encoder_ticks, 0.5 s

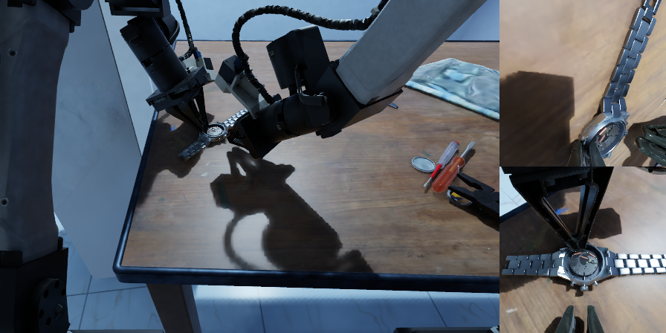R joints 33 110 46 24 -15 -12, 356 54 24, 48 62 -62, 79 -61 0, 12. L joints -4 133 101 -67 29 17, 398 117 18, -17 -47 -87, -28 -82 50, 8. Camera -107 37 377, 74 -1 -67, -1 -100 1
2423,3298,2572,2317,1878,1912,12,1997,3556,3199,1281,2375,2238,8

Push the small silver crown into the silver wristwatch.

2382,3194,2533,2230,1861,1875,52,1997,3551,3189,1287,2374,2238,23
